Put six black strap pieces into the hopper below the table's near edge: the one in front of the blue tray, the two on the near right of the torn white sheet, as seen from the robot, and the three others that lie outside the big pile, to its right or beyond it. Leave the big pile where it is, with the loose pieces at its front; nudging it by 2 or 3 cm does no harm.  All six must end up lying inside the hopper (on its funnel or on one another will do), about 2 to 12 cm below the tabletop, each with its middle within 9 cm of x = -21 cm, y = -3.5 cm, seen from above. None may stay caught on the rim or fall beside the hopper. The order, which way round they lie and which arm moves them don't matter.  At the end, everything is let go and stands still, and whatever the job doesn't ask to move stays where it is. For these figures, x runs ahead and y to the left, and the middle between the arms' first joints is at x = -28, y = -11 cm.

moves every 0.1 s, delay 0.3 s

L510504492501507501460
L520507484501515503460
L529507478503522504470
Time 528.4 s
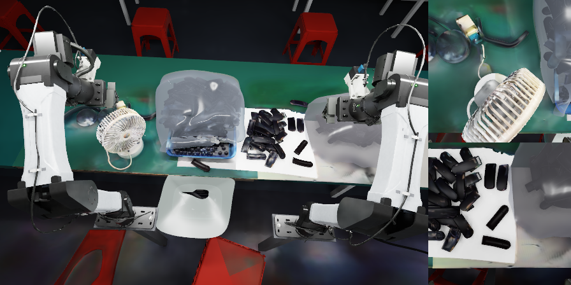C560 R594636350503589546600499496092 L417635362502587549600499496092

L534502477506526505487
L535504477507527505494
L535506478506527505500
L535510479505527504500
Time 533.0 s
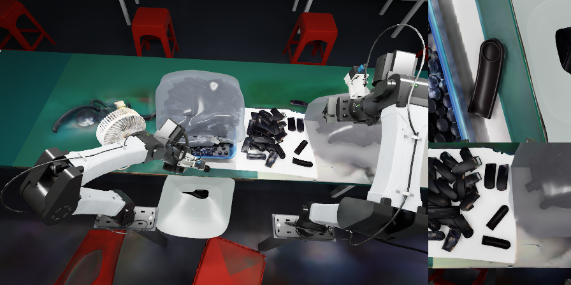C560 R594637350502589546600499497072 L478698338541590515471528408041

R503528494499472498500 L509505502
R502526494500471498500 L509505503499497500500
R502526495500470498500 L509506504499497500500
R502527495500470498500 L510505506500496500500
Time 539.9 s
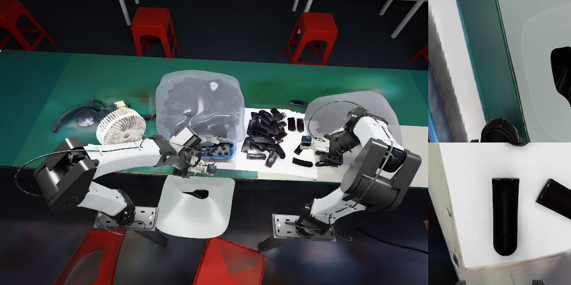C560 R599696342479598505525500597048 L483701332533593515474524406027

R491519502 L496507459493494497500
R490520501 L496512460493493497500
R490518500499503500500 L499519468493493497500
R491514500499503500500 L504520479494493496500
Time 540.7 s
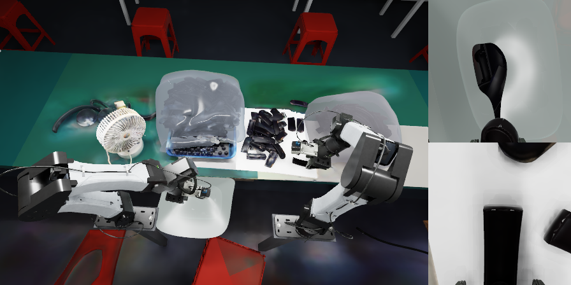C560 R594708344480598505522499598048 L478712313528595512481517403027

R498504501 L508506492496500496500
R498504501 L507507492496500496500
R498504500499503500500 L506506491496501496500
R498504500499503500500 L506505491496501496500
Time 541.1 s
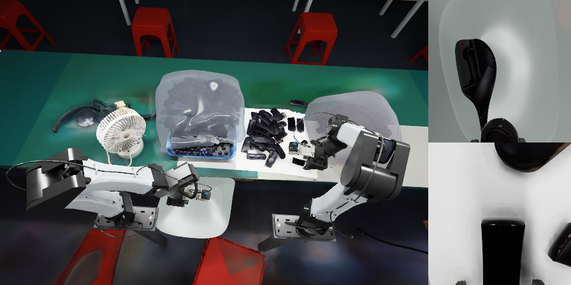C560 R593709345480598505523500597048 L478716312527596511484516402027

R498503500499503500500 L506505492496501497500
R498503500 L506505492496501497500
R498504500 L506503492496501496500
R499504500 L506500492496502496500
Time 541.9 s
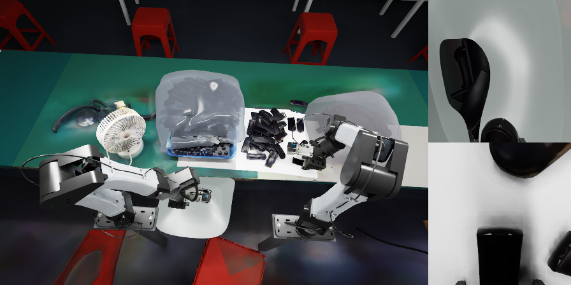C560 R593711345480598505524500597048 L478721312527596511486515402027

R499503499 L507496494496502496500
R499503499 L506496494497501497500
R499503499 L505496496498501497500
R499503499 L504497498
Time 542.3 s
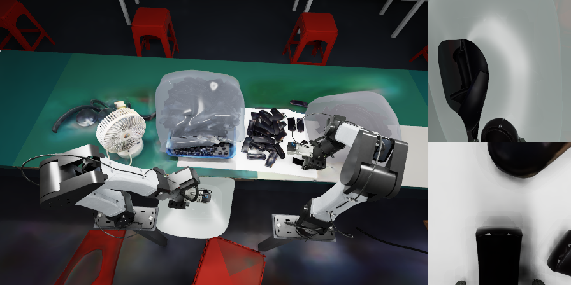C560 R593711345480598505525500597048 L478721311527596510485514402027

R499503499 L503498500
R499503499
R499503499
R499503499
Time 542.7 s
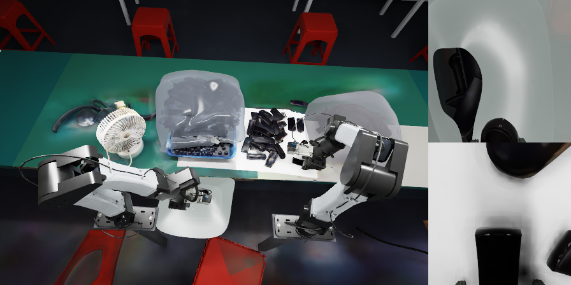C560 R593711345480598505525500597048 L479721310529595507484512402027

R499503499
R499503499
R499503499
R499503499499500500495 L500499501500500500514
R499503499499500500495 L500499501500500500514
R499503499499500500490 L500499501500500500509
R499503499499500500490
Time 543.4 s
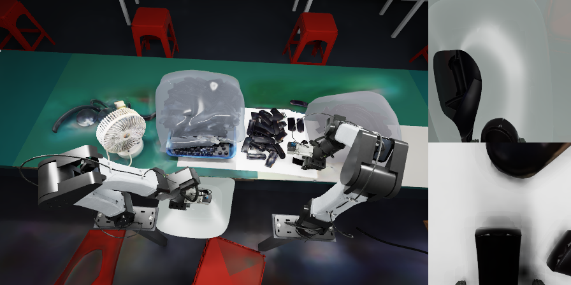C560 R593711345480598505525500597047 L479721310530595507484512402032

R500503498499500500490
R500503498498501500490
R500503498498501500490
R501503498498501499490
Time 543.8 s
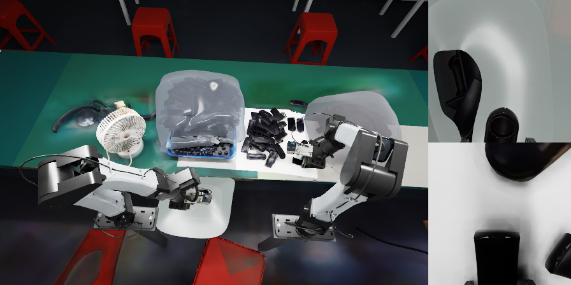C560 R592710345479598506525500597032 L479721310530595507484513402040

R501503498498500499490
R501503498499500499490
R501503498499500499495
R501503498498500499495
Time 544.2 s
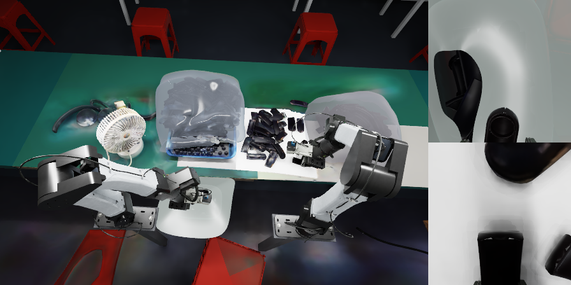C560 R592710345479598506525500597024 L479721310530595507484512402040

R502488499498500499495 L501485500500499500500
R502473501499500499505 L501469501500497499500
R494454504 L503449505500490495500
R489438514505500497500 L504438508501483492500
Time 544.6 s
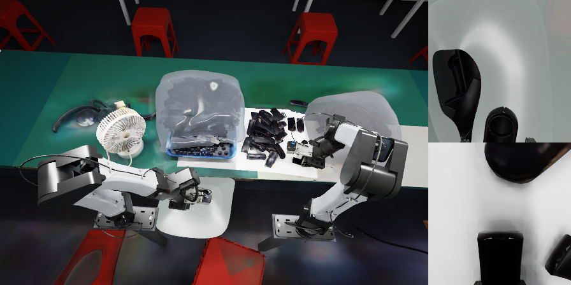C560 R592710345479598505525500597024 L477720309527596506484511402040

R478445515508500496500 L497443511500480492500
R471462512508502497500 L492452514500479493500
R466476503505503498500 L486459514500479495500
R477482501503504498500 L491472511500485496500
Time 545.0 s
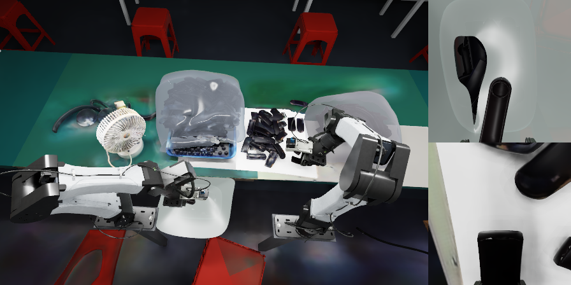C560 R586698344478598501522504597024 L476702309530595508494510401040

R476485498502505498500 L489474512500486496500
R471489496502505499500 L481474513499485497500
R464491494502504499500 L476469514499484496500
R476492494502505499500 L487474511501488495500
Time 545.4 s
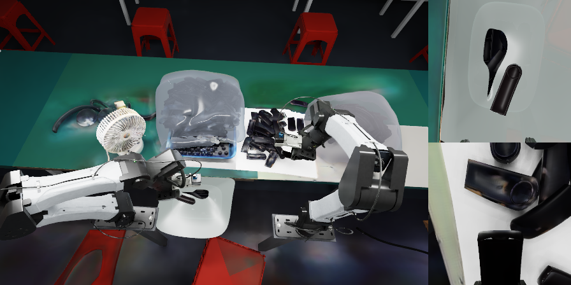C560 R573695345479598502520502598024 L469691313531594512514508401040

R476493497502506498500 L486476510500490496500
R471493497503505498500 L480476510499489497500
R464493496503504499500 L475471513499487496500
R476493497503505499500 L485476510501492496500
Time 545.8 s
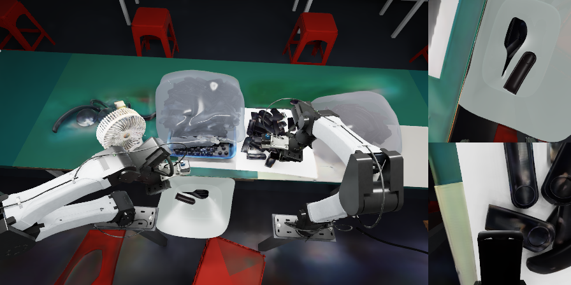C560 R563695343479598501520503598024 L463684316532594516528506404040

R477494497502506499500 L485476510501493496500
R472494498502506498500 L480475509499492497500
R464495497502504498500 L475470512500490496500
R475495501502505499500 L485477510501495496500
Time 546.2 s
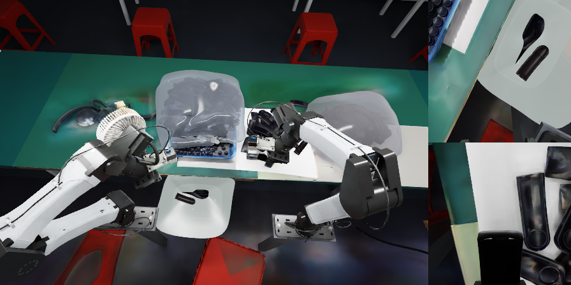C560 R550695341479598501519503598024 L453675319531593520546503411040

R474492504504506499500 L487479510501497497500
R468490506505505500500 L484480509499496497500
R459490504505504500500 L479475512499493497500
R470489507504505500500 L487481510500497497500
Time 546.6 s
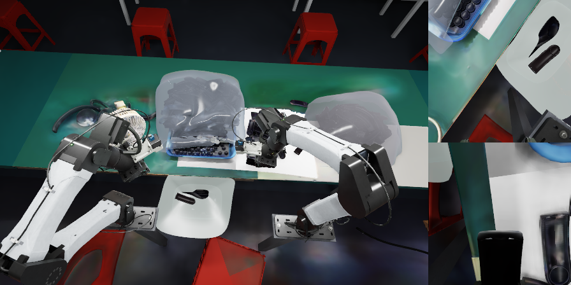C560 R542696338480598500519504598024 L446668322531592523556502417040

R470489504504506500500 L496490508501502498500
R467489501505505501500 L502497504501504499500
R459490497505504501500 L502498503
R470489501505504501500 L501498503
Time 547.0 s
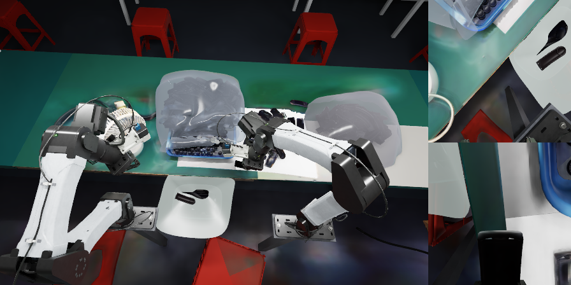C560 R531697335482598499519504598024 L440662324531592525563500423040

R471489499505505502500 L501498503
R469489494505505502500 L501499502
R462490488505504502500
R471489495505504502500
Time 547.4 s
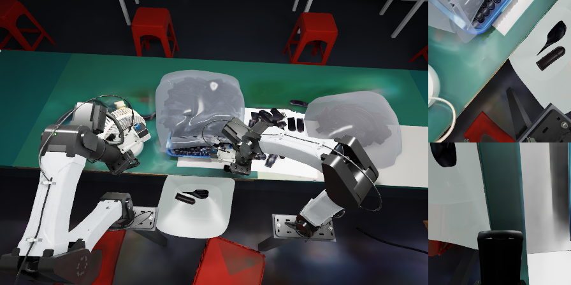C560 R519698330482598500518504598024 L441661325532592525561500421040

R474490493505505502500
R472490489505505502500
R466490482505504502500
R472489490504504503500
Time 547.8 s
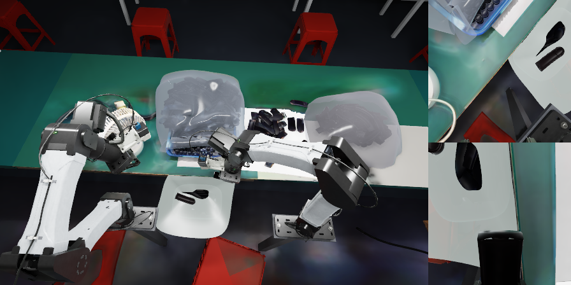C560 R512699324483598500518503598024 L441661325532592525561500421040

R472489491504505503500
R470490488505505503500
R465491480505504503500
R472490488504504503500
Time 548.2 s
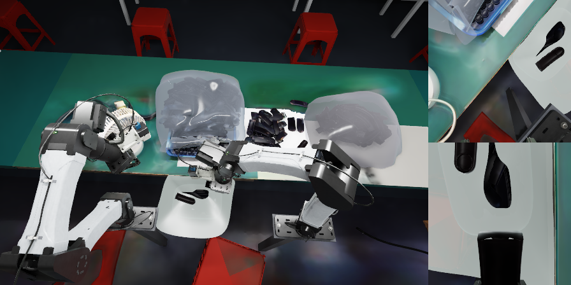C560 R503700315483599500518503598024 L441661325532592525561500421040

R472489490504505504500
R468490488504505504500
R463491480504503504500
R470491487504503504500
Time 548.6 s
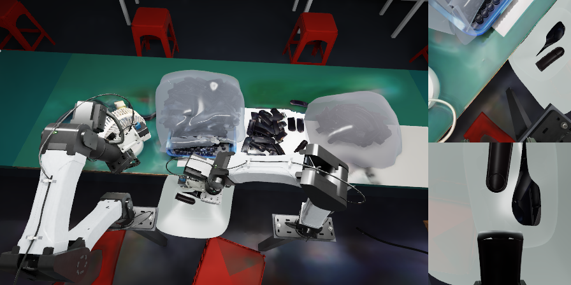C560 R495702307484599500517503598025 L441661325532592525561500421040

R471496489504504504500
R469502489505504504500
R465508484504504504500
R474503490504503504500
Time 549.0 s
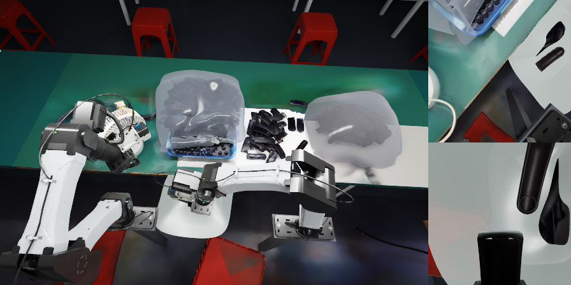C560 R489703300484599500517503599025 L441661325532592525561500421040

R478507497504504504500
R479509502504504505500
R481515502504503503500
R485514502503502502500
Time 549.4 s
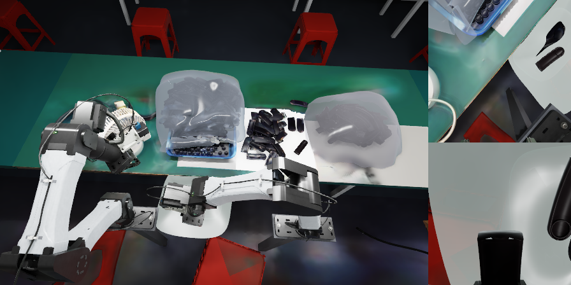C560 R482710293483599500517502599025 L441661325532592525561500421040

R487506503503502502500
R489503505503502503500
R489502506504502503500
R491503506504502503500
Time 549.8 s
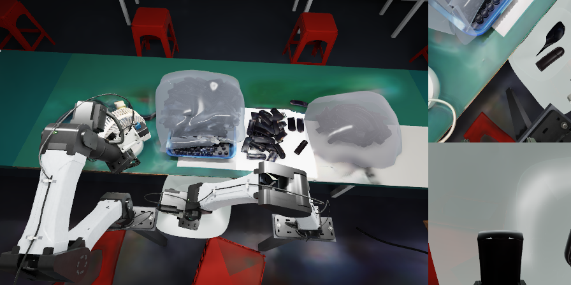C560 R479718292483599501518502598025 L441661325532592525561500421040

R494505506503501501500
R495505507503501501500
R497505507503501500500
R497505507503501501500
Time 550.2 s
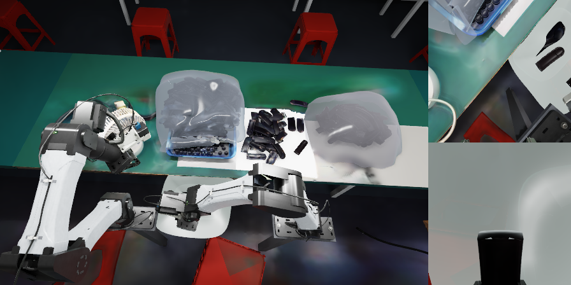C560 R477720292481598501518502598025 L441661325532592525561500421040

R497504507503501501500
R499502507503501500500
R500500507503501500500
R499498507503501500500
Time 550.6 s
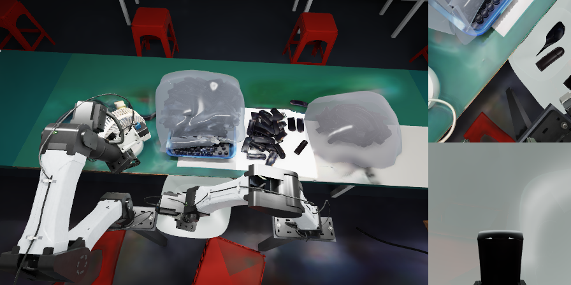C560 R476722292480598501518502598025 L441661325532592525561500421040

R498497507503501500500
R498497507503501500500
R498497507503501500500
R498497506503501500500
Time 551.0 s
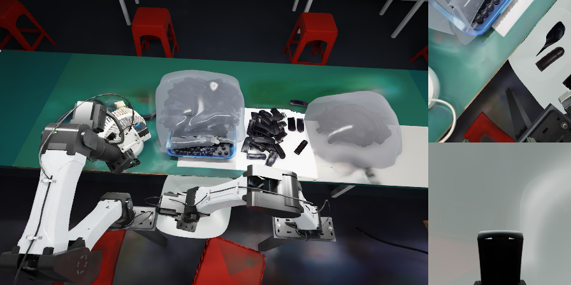C560 R477723292481598501518502598025 L441661325532592525561500421040

R498497505
R497497504
R496497503
R495496502
R496497501
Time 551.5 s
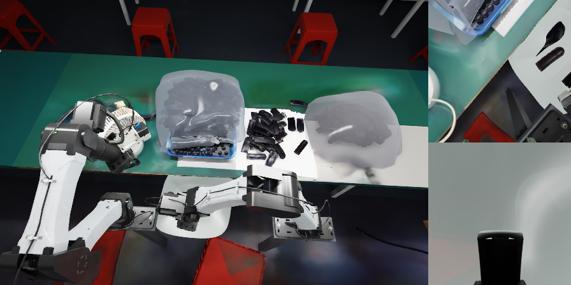C560 R477723293482598504519500598025 L441661325532592525561500421040

R497498500
hold
hold
hold
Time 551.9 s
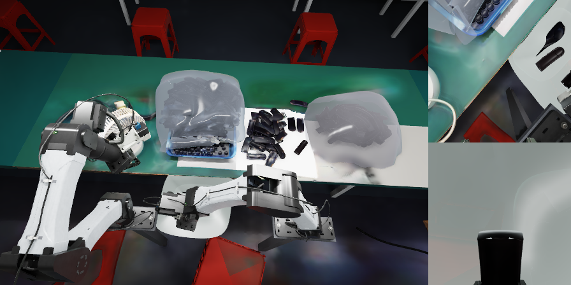C560 R476723293481598504519499598025 L441661325532592525561500421040

hold
hold
R500500500500500500514
R500500500500500500511
R500500500500500500506
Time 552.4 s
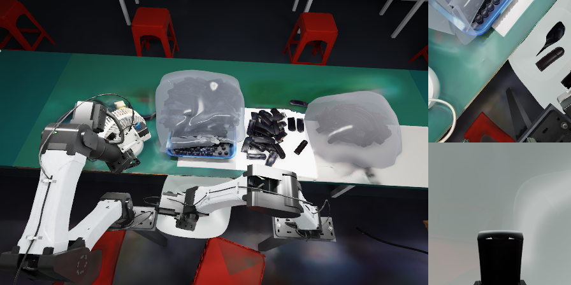C560 R476722293481598504519499598027 L441661325532592525561500421040

hold
hold
hold
R502485500500501500500
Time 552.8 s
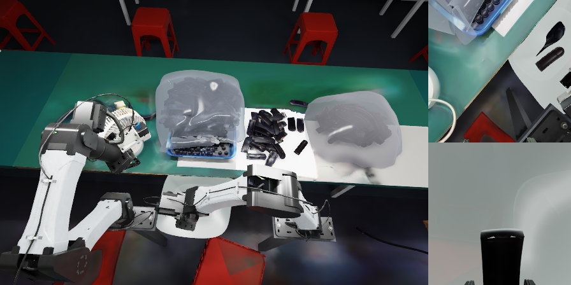C560 R477722293482598504519499598036 L441661325532592525561500421040

R503469500500502500500
R505452503500511502500
R502435506501519507500
R507430513501525509500
R516436518502528509500
R525453522501527507500
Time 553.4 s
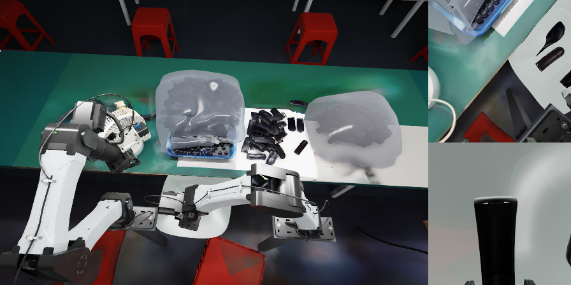C560 R482715293489599505526498597036 L441661325532592525561500421040

R532468526501526505500
R535482523501522502500
R539490522501521500500
R541492522501521500500
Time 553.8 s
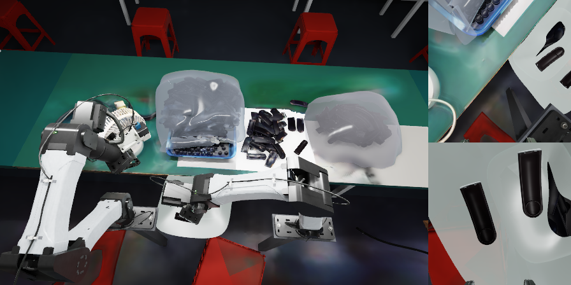C560 R486698298483598510549500587036 L441661325532592525561500421040

R539492522501520500500
R539492522501520501500
R541493523501520501500
R540494521501519501500
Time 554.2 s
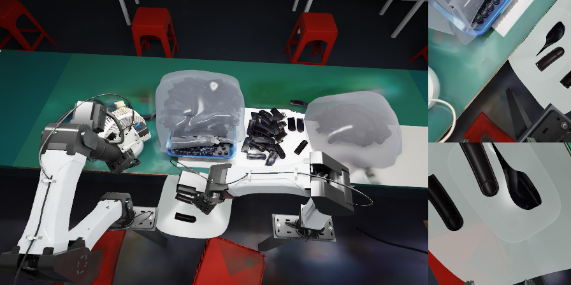C560 R498695305487598513566499575036 L441661325532592525561500421040

R540494521501519501500
R542495521501520500500
R540496519501518500500
R540496520501519500500
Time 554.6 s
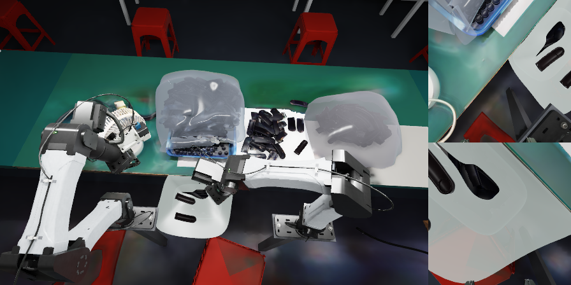C560 R510693312489598516581500559036 L441661325532592525561500421040

R542496520501519500500
R540497518501518500500
R540497518501518500500
R541497518501519500500
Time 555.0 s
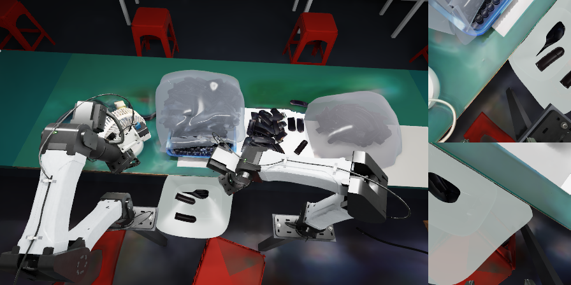C560 R520691318492598517590500543036 L441661325532592525561500421040

R539498517501517499500
R539498516501517499500
R542499517501518499500
R540500515501517499500
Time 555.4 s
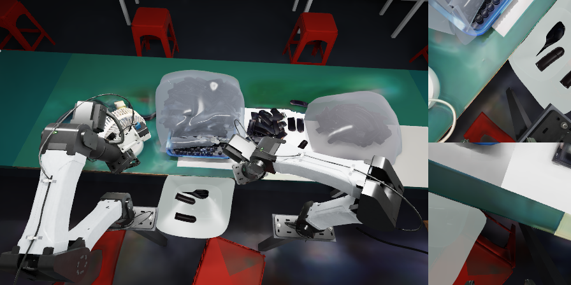C560 R533689325496598519598500522036 L441661325532592525561500421040

R540499515501517499500
R541499516500517499500
R538499513500516499500
R538499513500515499500
